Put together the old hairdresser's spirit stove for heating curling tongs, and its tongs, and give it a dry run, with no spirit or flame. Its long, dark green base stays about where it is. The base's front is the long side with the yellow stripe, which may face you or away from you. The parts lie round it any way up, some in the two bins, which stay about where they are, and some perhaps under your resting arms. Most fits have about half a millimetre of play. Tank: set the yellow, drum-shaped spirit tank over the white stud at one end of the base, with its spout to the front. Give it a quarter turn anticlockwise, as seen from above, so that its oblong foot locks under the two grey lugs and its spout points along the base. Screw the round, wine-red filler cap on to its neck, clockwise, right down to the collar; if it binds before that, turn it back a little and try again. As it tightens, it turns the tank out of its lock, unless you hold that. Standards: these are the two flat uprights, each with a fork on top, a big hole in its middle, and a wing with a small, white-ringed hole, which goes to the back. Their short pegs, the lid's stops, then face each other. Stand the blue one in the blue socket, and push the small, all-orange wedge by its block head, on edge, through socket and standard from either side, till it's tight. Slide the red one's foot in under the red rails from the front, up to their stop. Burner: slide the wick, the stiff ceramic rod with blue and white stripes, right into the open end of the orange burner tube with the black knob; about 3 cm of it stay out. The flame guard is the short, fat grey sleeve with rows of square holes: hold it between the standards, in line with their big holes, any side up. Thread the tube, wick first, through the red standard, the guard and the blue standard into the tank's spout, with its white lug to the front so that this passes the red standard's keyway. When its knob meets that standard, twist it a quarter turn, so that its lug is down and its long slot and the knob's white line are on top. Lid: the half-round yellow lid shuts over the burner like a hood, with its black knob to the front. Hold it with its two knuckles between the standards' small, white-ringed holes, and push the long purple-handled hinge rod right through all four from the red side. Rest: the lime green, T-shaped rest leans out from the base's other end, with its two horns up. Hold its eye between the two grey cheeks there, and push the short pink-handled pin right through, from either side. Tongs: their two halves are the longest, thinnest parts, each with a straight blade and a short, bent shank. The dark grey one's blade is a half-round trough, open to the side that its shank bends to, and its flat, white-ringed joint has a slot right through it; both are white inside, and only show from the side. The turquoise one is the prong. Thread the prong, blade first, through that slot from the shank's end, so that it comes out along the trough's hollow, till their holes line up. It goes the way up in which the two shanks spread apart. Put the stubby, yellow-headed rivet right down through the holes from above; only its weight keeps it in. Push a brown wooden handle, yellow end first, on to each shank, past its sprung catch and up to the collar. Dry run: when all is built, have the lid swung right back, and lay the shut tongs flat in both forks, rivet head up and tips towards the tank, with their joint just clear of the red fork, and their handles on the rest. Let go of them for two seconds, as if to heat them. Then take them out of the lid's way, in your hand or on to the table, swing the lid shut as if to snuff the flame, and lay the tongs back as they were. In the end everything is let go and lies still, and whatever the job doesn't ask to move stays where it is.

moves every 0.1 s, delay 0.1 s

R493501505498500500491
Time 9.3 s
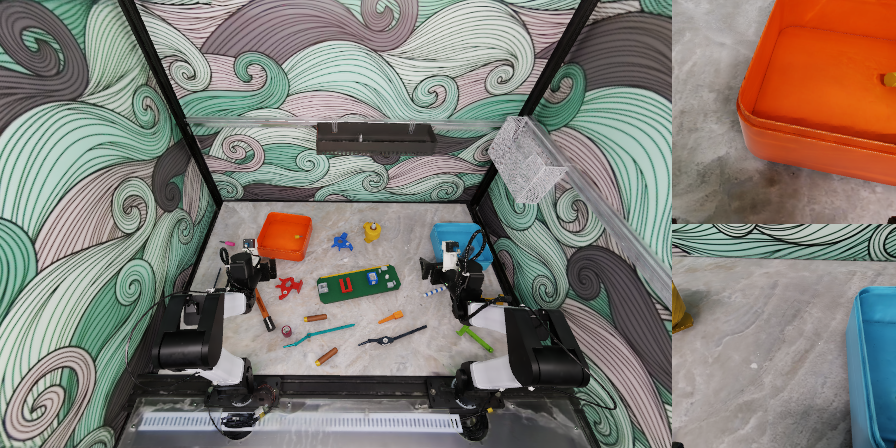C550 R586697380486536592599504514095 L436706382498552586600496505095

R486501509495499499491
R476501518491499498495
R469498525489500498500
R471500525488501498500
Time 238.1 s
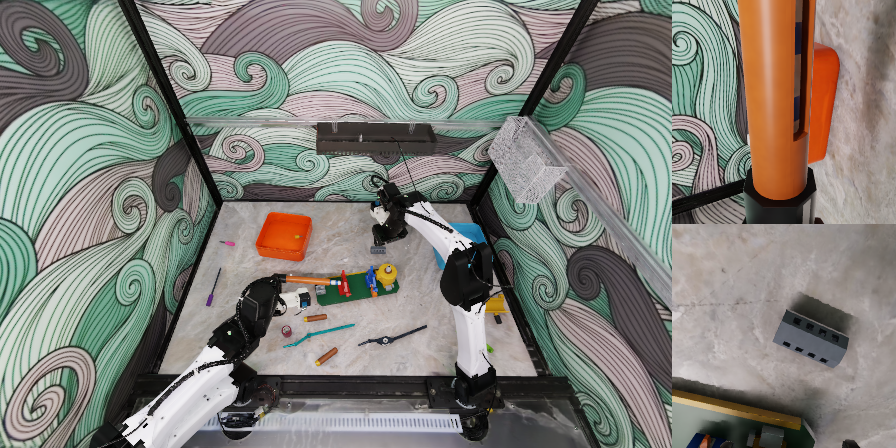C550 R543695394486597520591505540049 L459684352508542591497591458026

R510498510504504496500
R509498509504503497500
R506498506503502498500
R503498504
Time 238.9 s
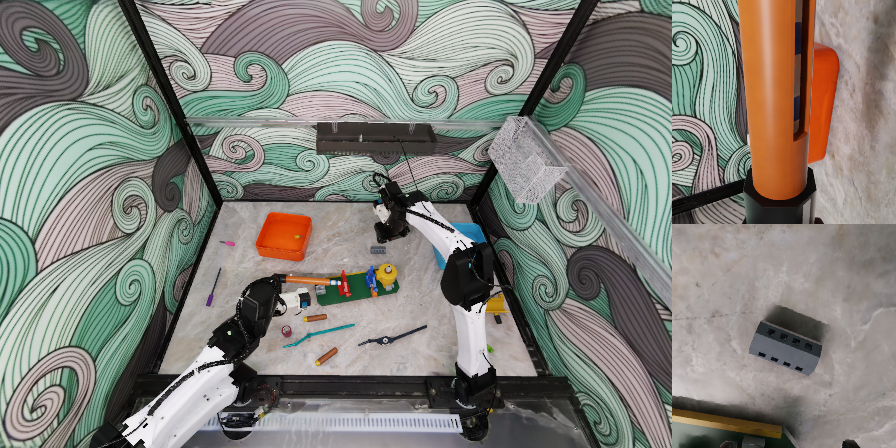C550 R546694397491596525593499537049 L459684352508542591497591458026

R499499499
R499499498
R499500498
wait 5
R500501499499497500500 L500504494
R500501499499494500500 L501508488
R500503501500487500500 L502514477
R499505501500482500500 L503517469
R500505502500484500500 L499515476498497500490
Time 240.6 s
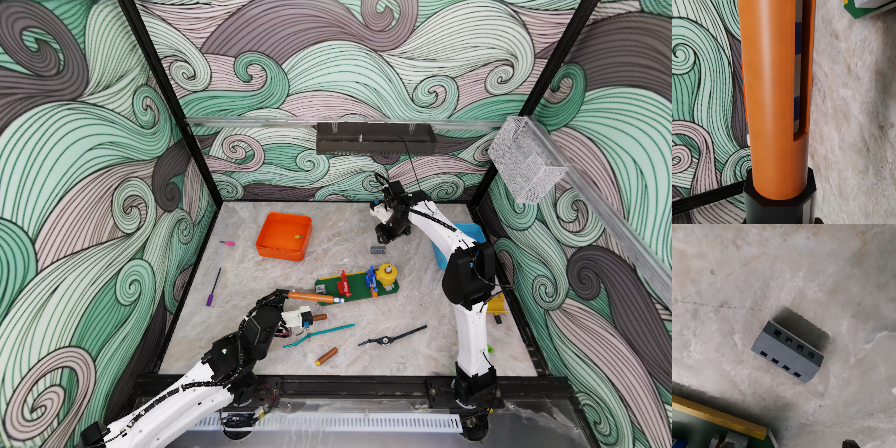C550 R546695398486596524582498557049 L462689341511540591496592460026

R499515504499470499500 L492506498498495501490
R498512505500469500500 L493504499499496501490
R498510504500469500500 L495503499499497500490
R498511502499469500500 L495503499
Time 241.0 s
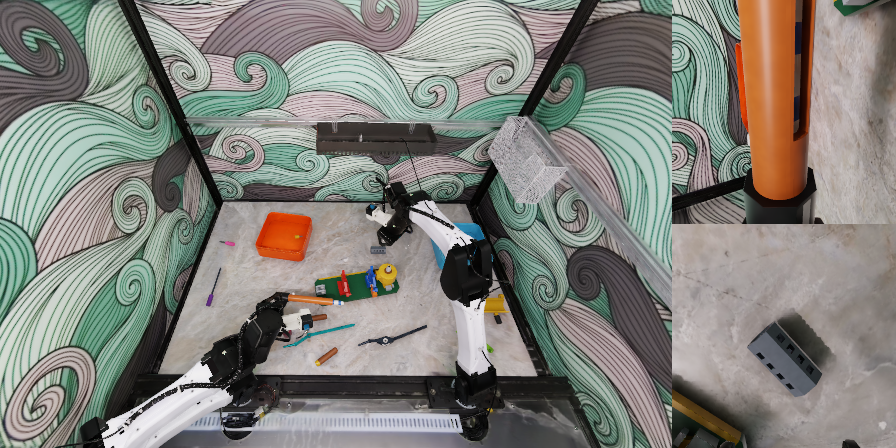C550 R546698399481596520564497576049 L461690340509541591496591459026

R499512501498469500500 L497502499
R499513499498468500500 L498502499
R500514498497468500500
R500514497497469500500
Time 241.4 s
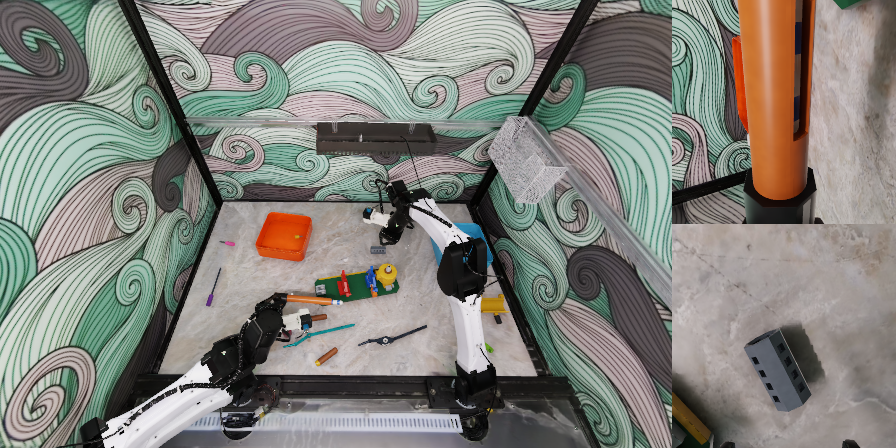C550 R546701401477596515541495591049 L460690339507542591497591459026

R500513496497470500500
R500513495496471500500
R500511493496476500500
R500510492495480500500
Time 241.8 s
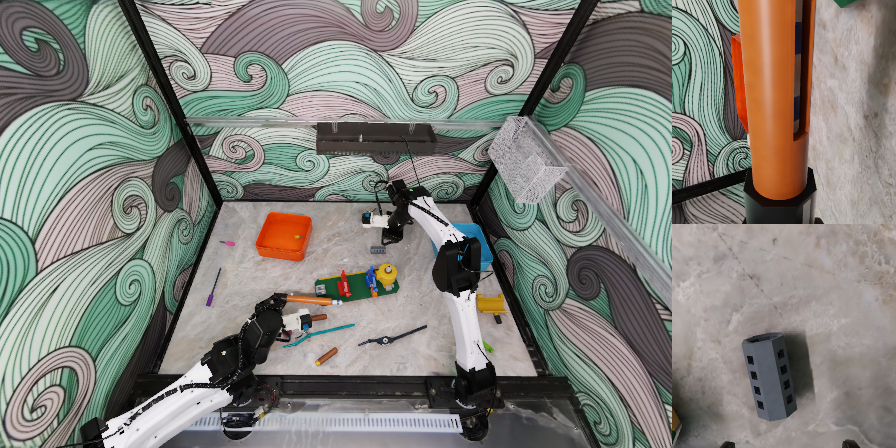C550 R546703404475596511515493599049 L460690339507542591497591458026

R501509489494487500500
R501507491495492501500
R501507490494495501500
R501507491495497501500
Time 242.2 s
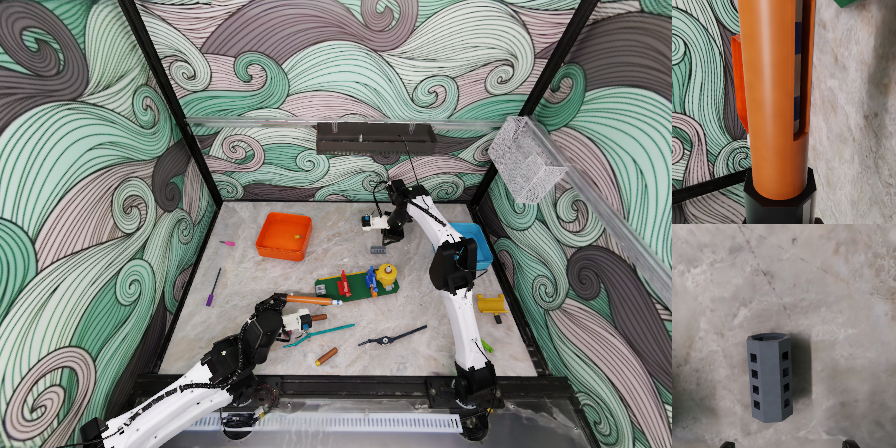C550 R546703403475596508504492600049 L460690339507542591497591458026

R501507492494498501500
R501507494495498501500
R501506495496499501500
R500503497
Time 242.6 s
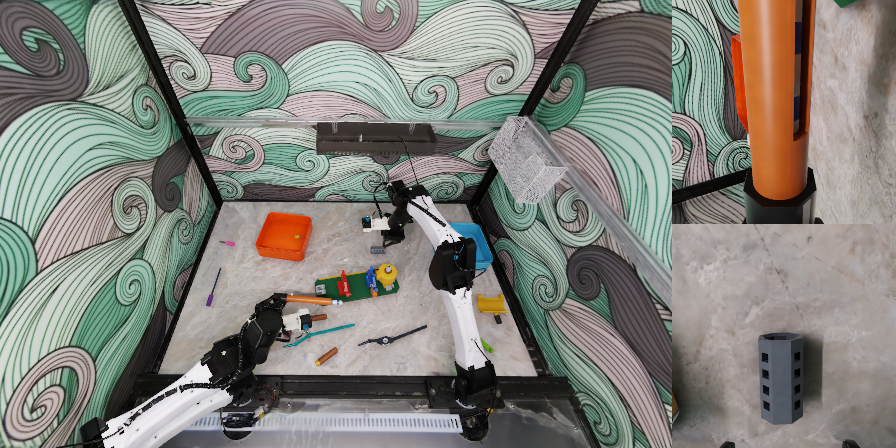C550 R547705402474597504501496600049 L460690339507542591497591458026

hold
hold
hold
hold
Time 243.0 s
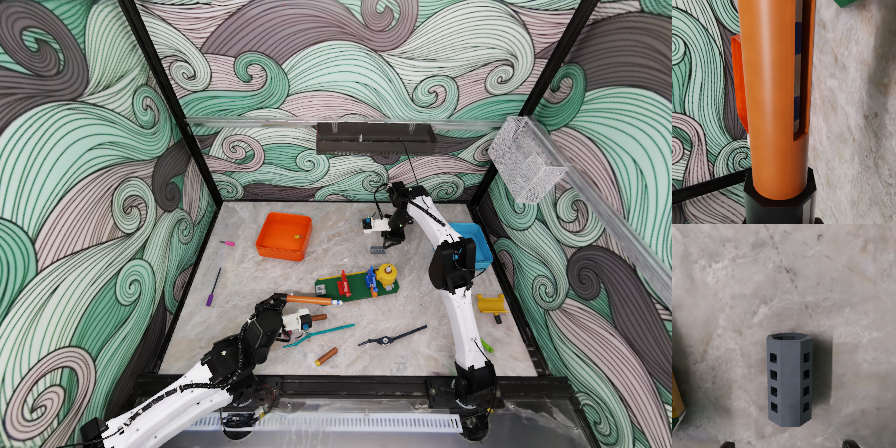C550 R547705401474596502501498600049 L460690339507542591497591458026

hold
R500503500501501498500
R501507500500502496500
R498514500500502496500
R498519501500502496500
R496527501500502496500
R494530502501501497500
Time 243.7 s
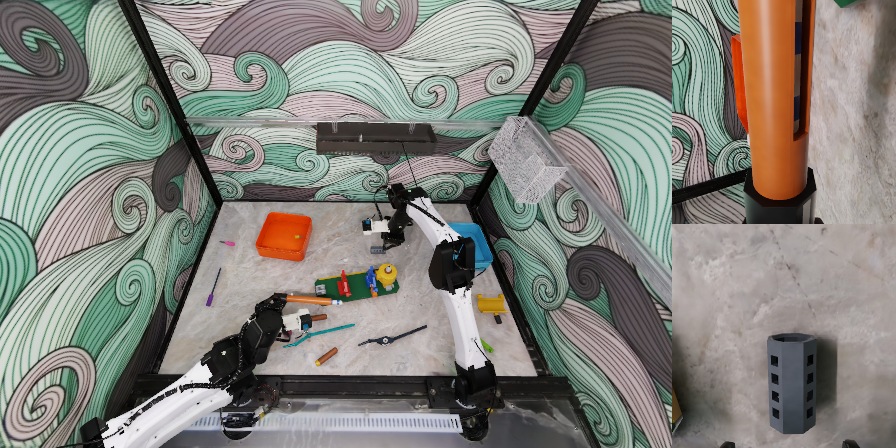C550 R547708401474597501502499600049 L460690339507542591497591458026

R493530503502501497500
R493526504503501497500
R495518506503501498500
R496516506503502498500
